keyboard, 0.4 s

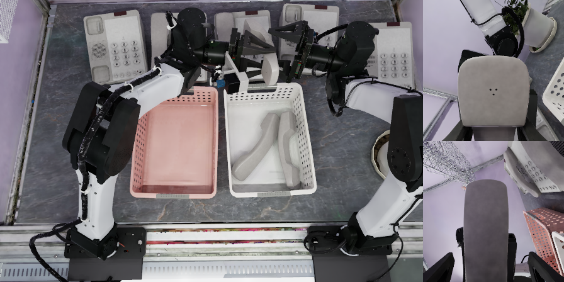R 127 606 423, -96 3 27, -7 93 -37, 83. L 118 582 375, 99 1 -15, -6 94 -35, 48. Camera 796, -1 95 30, 100 1 0

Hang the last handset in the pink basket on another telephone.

R> a5 q1 L> x44
